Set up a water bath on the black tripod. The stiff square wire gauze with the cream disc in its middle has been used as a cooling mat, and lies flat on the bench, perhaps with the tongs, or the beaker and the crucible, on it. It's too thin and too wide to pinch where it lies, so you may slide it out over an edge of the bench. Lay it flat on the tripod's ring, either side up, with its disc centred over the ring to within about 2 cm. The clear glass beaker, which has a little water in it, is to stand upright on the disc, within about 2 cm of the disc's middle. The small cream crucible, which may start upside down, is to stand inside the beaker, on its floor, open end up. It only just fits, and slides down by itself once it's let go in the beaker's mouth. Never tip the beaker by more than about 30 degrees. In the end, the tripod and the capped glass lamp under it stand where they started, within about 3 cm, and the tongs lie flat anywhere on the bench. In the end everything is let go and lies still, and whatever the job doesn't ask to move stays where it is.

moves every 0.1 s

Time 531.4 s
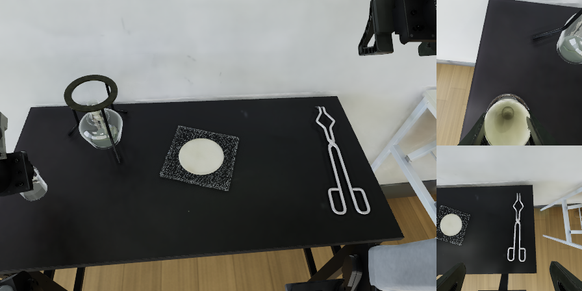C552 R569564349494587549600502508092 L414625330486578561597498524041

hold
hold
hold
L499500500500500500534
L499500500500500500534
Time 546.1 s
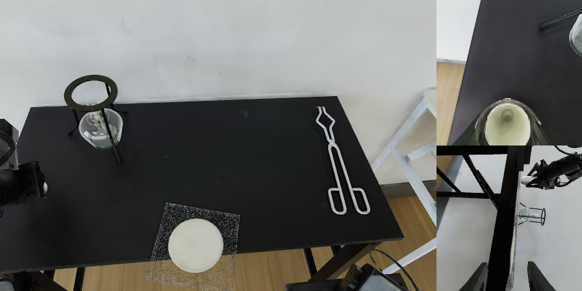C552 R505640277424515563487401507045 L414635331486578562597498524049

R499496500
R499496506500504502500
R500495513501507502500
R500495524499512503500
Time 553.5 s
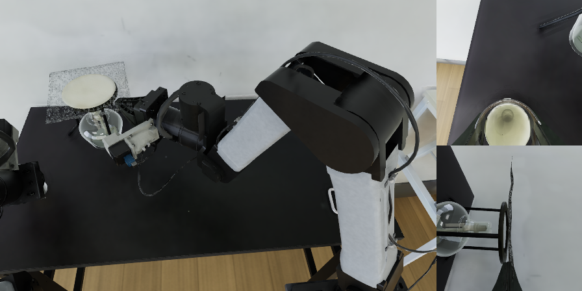C552 R458604359411503545497400501002 L414635331486578561597498524049

R503506503
R503508503
R503510503
R503512503
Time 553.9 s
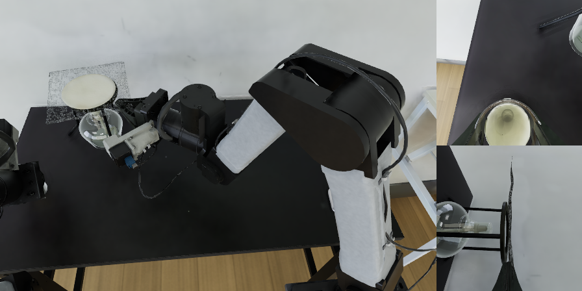C552 R458605359411501545499400499002 L414635331486578561597498524049

R503513503
R503515503
R504517503498499498499
R504519502497499498499
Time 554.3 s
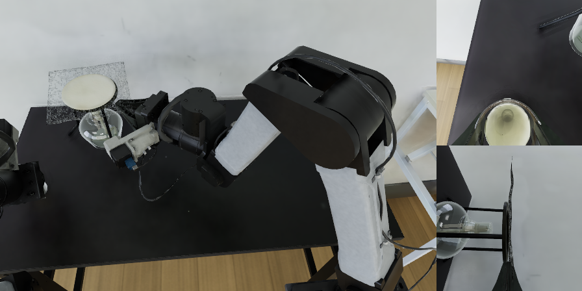C552 R458606359411499545500400497002 L414635331486578561597498524049

R504521502497499497499
R504523502496499497499
R504524502496499496499
R504526502495499496499
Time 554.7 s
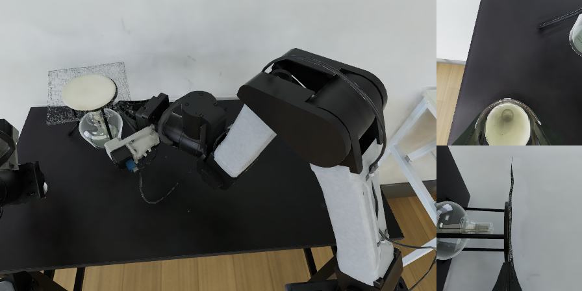C552 R458606359411497545502400496002 L414635331486578561597498524049

R500500500500500500499
hold
hold
R501501502
R501501501499500500540
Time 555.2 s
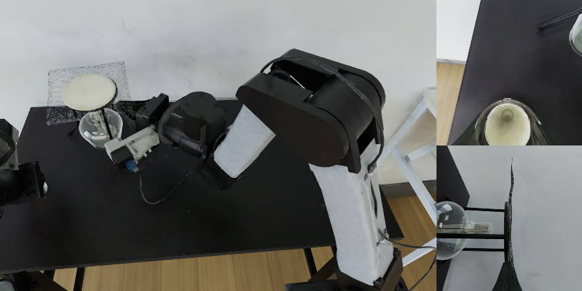C552 R458606359411496545502400496010 L414635331486578561597498524049

R501501501499500500540
R501501501500500500537
R501501502500500500515
R501501502500500500507
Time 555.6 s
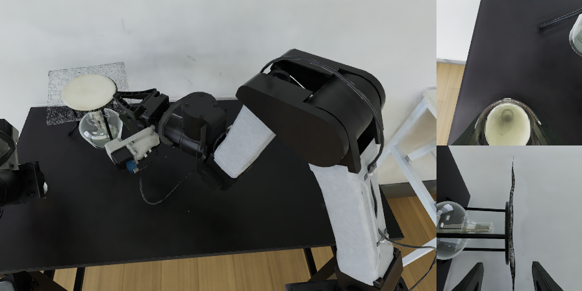C552 R458607359411496545502400496054 L414635331486578561597498524049

hold
hold
hold
R505497500499500500517 L500491500
R509493497500500500517 L500483500
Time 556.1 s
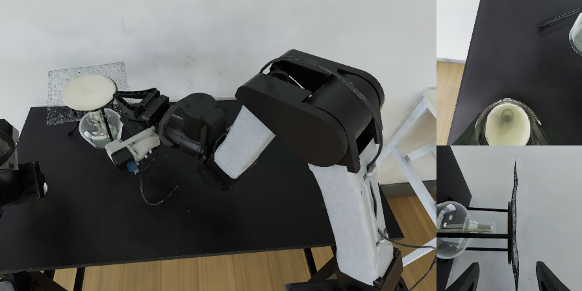C552 R458608359411498545501400497067 L414635330487579560597498524049

R525486487500501500519 L499458502
R541475480501503501511 L497436506504500502490
R557463481499506499505 L492412516510500505490
R565459485496508497500 L489396523514501507490
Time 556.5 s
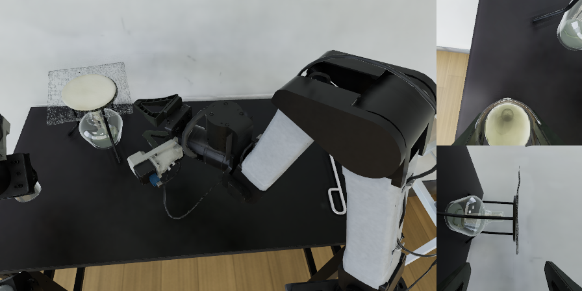C552 R472608352413508548494400504081 L416622326490585552597496525049

R555463492496508496500 L491395520513501506490
R540467496497506498500 L493398517512501505490
R520478498499503500500 L502403524512502505490
R510486499 L510409532511504504490
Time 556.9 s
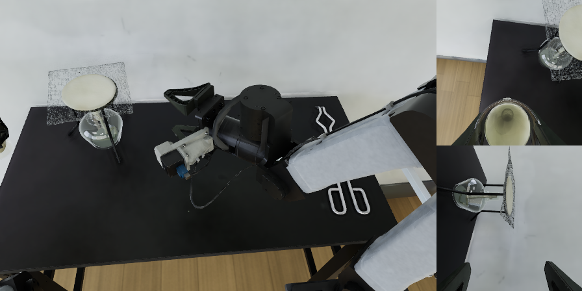C552 R484600350417514554489401509081 L416595331489583555597498523049

R504491500 L525434546509506503490
R503493500 L535455556509506502490
R503492500 L542472560507506501490
R503492500 L542476562508504500490
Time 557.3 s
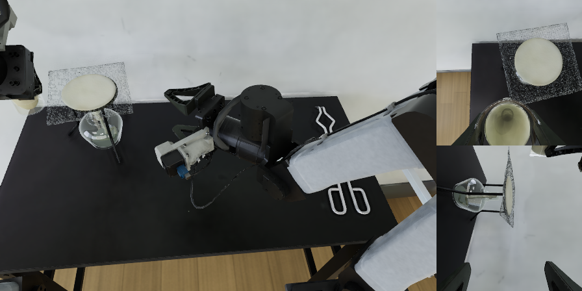C552 R484600350417514554489401509081 L429587347495583556600499509049

R503492500 L540477561509504500490
R503492500 L538479559510504500490
R503492500 L528489546510502500490
R502492500 L518498534509500499490
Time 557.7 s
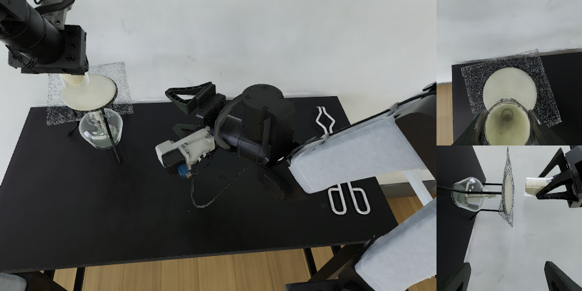C552 R485599350417513554490401509081 L442589364499582557600500502049

R501494500 L508506519508499499490
R501497499 L503515510506498499490
R500498499 L501516504504499499490
R500498499 L501508503504499499490
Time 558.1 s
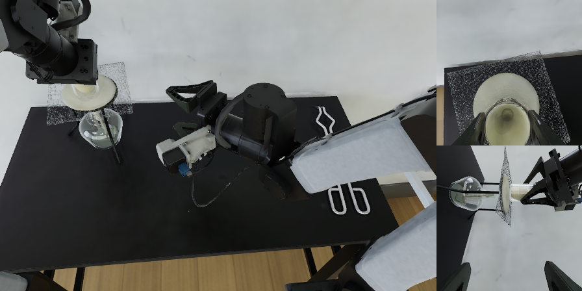C552 R485599350417513555490401509081 L442597366498581559600500502049

R500498500 L501496505506499499490
L501491506506499499490
L501488506506499499490
L502488505506499499490
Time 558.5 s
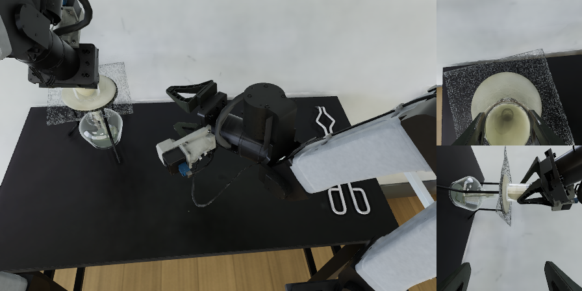C552 R485599350417513555490401509081 L442598366498581559600500503049

L502488505506499499490
L502488505505500499490
L501488505505500499490
L501488505505500499490
L502488505505500499490
L502488505505500499490
L502488505505500499490
L501488505505500499490
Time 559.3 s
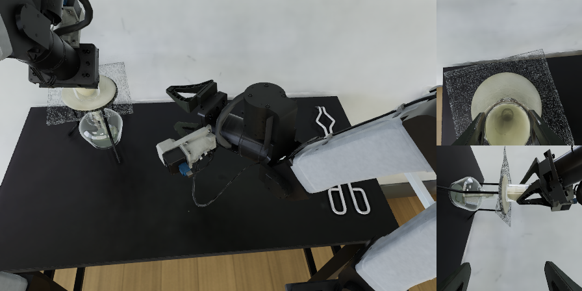C552 R485598350417513554490401509081 L442598366498581559600501503049

L501488505505500499490
L502488505505500499490
L502488505505500499490
L501488505505500499490
L501488505505500499490
L502488505505500499490
L502488505505500499490
L501488505505500499490
L501488505505500499490
L502488505505500499490
L501488505505500499490
L501488505505500499490
L502488505505500499490
L501490507505500499490
L501493509505500499490
L501494509505500499490
L501498507504500499490
L501501505503500499490
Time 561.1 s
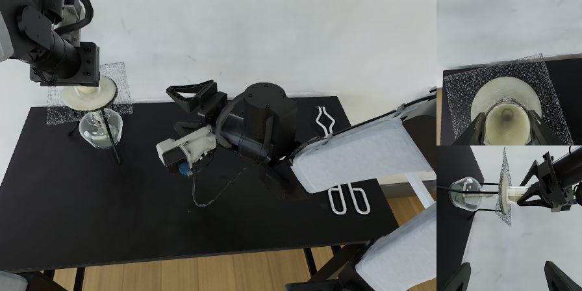C552 R485598350417513554490401509081 L443598367498579561600500503049

L500502504503500499490
L500503503
L500506501
L500500500500500500490
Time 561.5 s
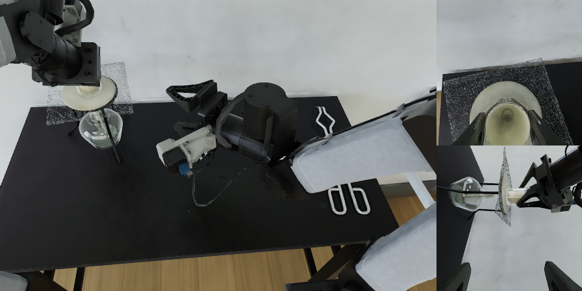C552 R485598350417513554490401509081 L443598369498577563600500503049

L500500500500500500490
hold
hold
L500500500500500500531
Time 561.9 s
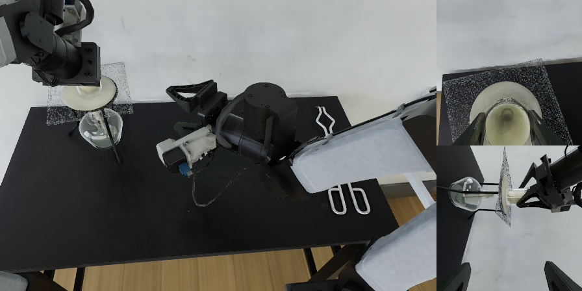C552 R485598350417513554490401509081 L443598369498578563600500503054

L500500500500500500531
L500499501500500500519
hold
L500498501
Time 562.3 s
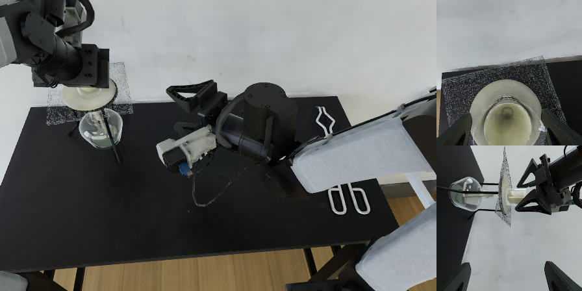C552 R485598350417513554490401509081 L443599368498578562600500503078

L500497502
L500491498
L500485494
L501469484
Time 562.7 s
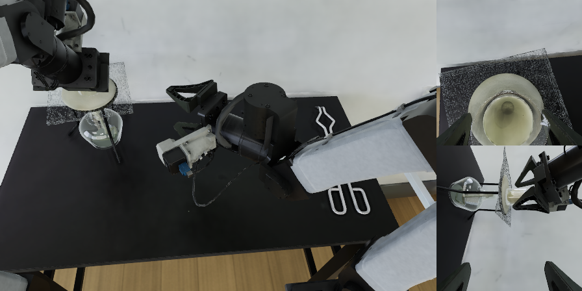C552 R485598350417513554490401509081 L442601365498582558600501503078

L502451478505500500500
L503435472510500499500
L503429469513500499500
L503439462511499499500
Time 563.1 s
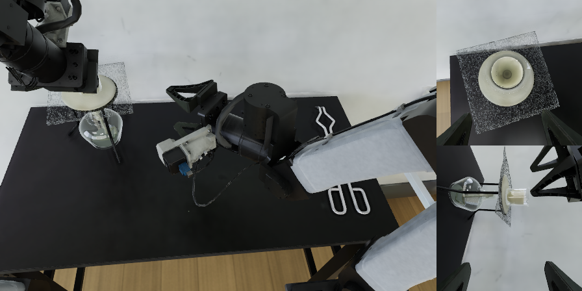C552 R485598350417513554490401509081 L443589353498582557600501502078

L503449459509499499500
L502460469509499499500
L501466480509499498500
L501474491508499499500
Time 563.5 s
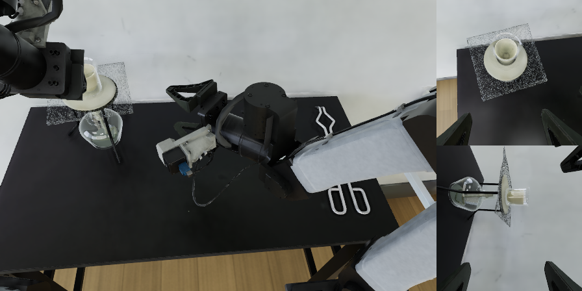C552 R485598350417513554491401509081 L443582342498581559600501502078

L501480498506499499500
L501481501506499499500
L500481501506499499500
L500481502507499499500
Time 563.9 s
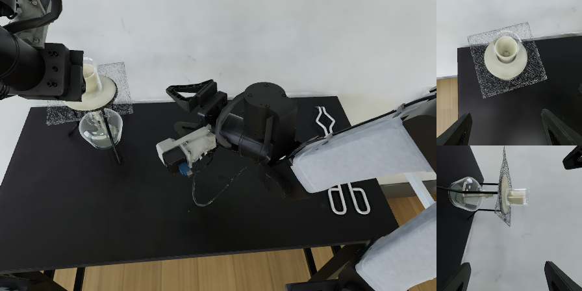C552 R485598350417513554491401509081 L444581341497581559600502502078

L501481502507499499500
L501481502507499498500
L501481502507499498500
L501482502507500498500
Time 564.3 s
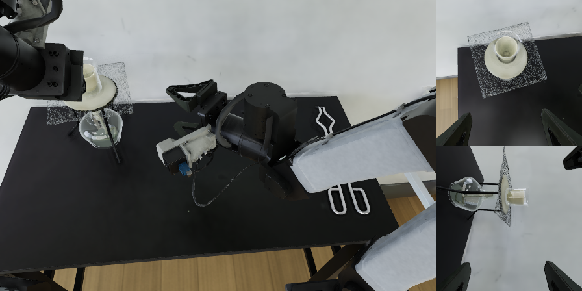C552 R485598350417513554491401509081 L444581341497581559600502503078

L501481502506500499500
L500482502506500499500
L501481502507500498500
L501482502507500498500
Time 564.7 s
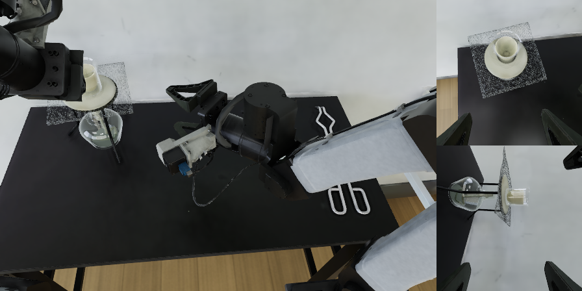C552 R485598350417513554491401509081 L444581341497581559600502503078

L501482502506500499500
L501482502506500499500
L501482502507500499500
L500482502507500499500
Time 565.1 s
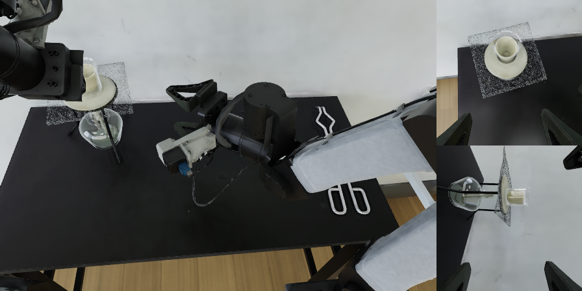C552 R485598350417513554491401509081 L444581341497581559600502503078

L500482502506500499500
L501482502506500499500
L501482502507500499500
L501482502507500499500
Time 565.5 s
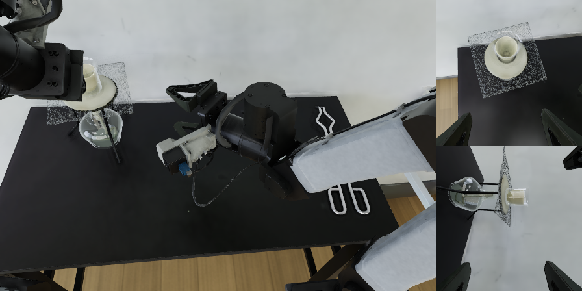C552 R485598350417513554491401509081 L444581341497581559600502503078

L500482502506500499500
L501482502506500499500
L501482502507500499500
L500482502507500499500
L500482502506500499500
L501482502506500499500
L501482502507500499500
L500482502507500499500
L500482502506500499500
L501482502506500499500
L501482502507500499500
L501482502507500498500
L501482502506500498500
L500482502506500499500
done
